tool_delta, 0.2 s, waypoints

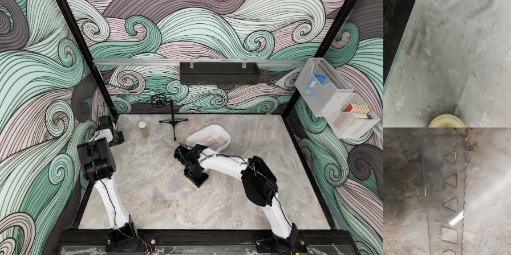R 17 835 368, 0 100 0, 71 0 -71, 52. L -442 857 628, -18 87 46, 94 0 35, 25. Camera 884, 0 76 65, 100 0 0

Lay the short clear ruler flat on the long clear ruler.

R497498524500500498501 L498500500500499500498
